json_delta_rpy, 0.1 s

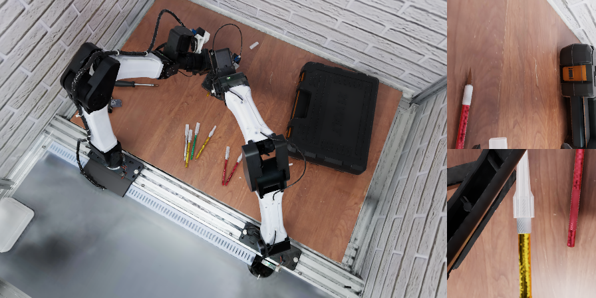R 389 115 95, 26 47 -84, 4 -88 -48, 6. L 475 135 99, 60 -62 -51, 8 -59 80, 50. Camera 11 -130 908, 23 12 -97, 47 -88 0

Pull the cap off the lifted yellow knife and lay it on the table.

{"right": {"grip": 0.00}, "left": {"position": {"x": 0.5, "y": -0.2, "z": -0.1}, "grip": 0.54}}
